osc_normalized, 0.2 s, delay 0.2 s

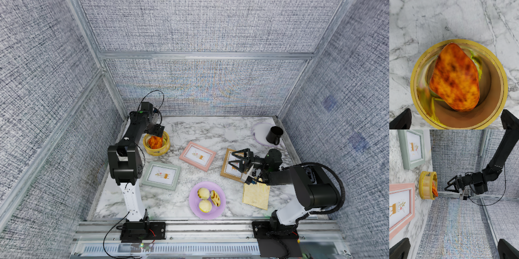R 282 -126 176, 18 98 0, -5 1 100, 94. L 483 307 146, 39 0 -92, -19 -98 -8, 89. Camera -125 71 886, 65 -1 -76, -1 -100 0

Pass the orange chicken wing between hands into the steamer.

[0.000, 0.000, 0.000, 0.000, 0.000, 0.000, -1.00, -0.022, 0.000, 0.025, 0.000, 0.000, 0.000, -0.90]
